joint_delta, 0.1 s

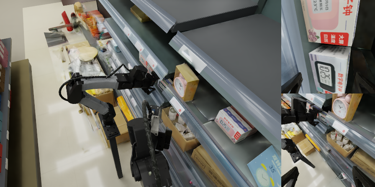R joints 84 64 96 -67 30 18, 109 -61 243, 57 66 -49, 76 -65 1, 92. L joints -5 55 40 -12 -9 -92, 336 312 52, 89 9 -44, 44 -1 90, 92. Camera -91 -382 823, 28 62 -73, 91 -41 0

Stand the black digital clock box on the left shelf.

R500500500500500500501 L492446499458511494501
